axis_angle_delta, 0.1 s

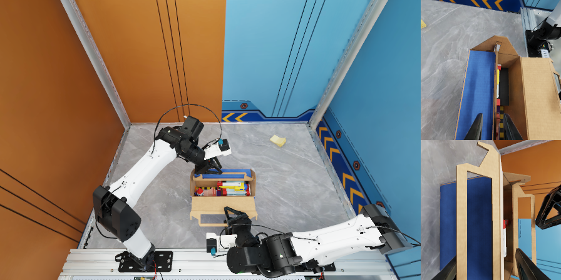R 103 0 193, 81 45 -37, 42 -1 91, 60. L 253 25 256, -9 -72 -69, -99 -1 14, 24. Camera -135 49 875, 65 1 -76, 0 -100 -1

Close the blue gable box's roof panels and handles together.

right position: 0.2 0.3 1.0; rotation: -0.31 0.37 0.88 1.7; gripper: 5.4
left position: -0.7 3.9 2.3; rotation: -0.64 -0.70 0.32 2.9; gripper: 3.0
